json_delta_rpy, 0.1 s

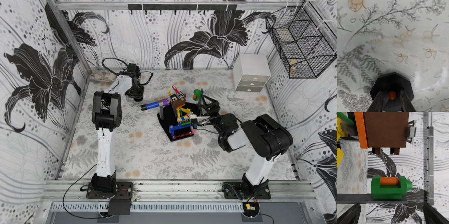R 384 -125 151, 88 48 2, -2 0 100, 85. L 518 229 20, 26 -5 -97, -15 -99 1, 21. Camera -125 39 903, 52 1 -86, 0 -100 -1

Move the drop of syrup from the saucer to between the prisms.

{"right": {"grip": 0.94}, "left": {"grip": 0.00}}
